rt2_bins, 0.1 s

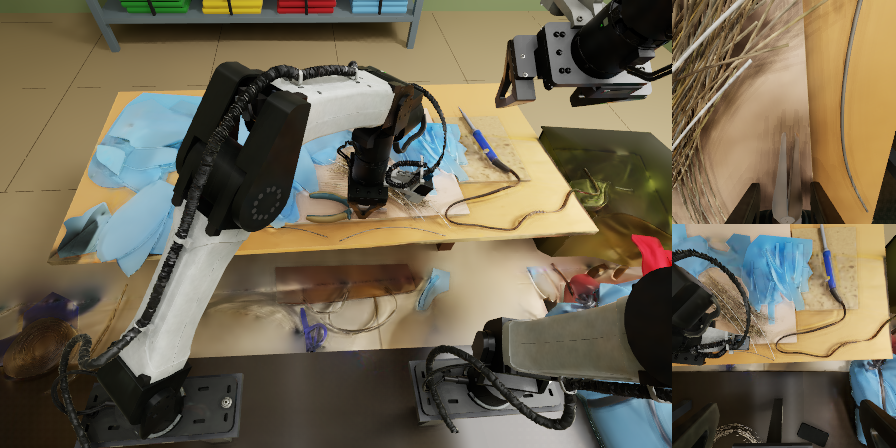R 267 -272 299, 45 0 -89, 0 -100 0, 94. L 323 -86 23, -1 2 -100, -99 11 1, 32. Camera -82 12 548, 57 -7 -82, -7 -100 3

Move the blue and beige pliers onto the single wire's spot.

0 128 128 128 128 128 128 0 128 128 128 128 128 128 255
